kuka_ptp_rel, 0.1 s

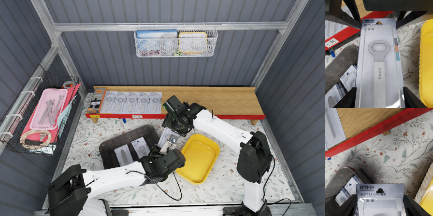R joints 42 112 100 -54 5 65, 361 0 153, 35 20 -92, -35 -88 -32, 67. L joints -64 84 50 -23 -43 -19, 253 48 138, 78 -8 -62, -35 -88 -33, 67. Camera -107 54 902, 62 -1 -78, -2 -100 -1

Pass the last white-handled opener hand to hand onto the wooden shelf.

R: PTP_REL {A1 0.03, A2 0.08, A3 0.11, A4 -0.18, A5 0.04, A6 -0.08}
R: GRIP(54.2)
L: PTP_REL {A1 0.14, A2 -0.18, A3 -0.46, A4 0.56, A5 0.22, A6 0.61}
L: GRIP(53.5)
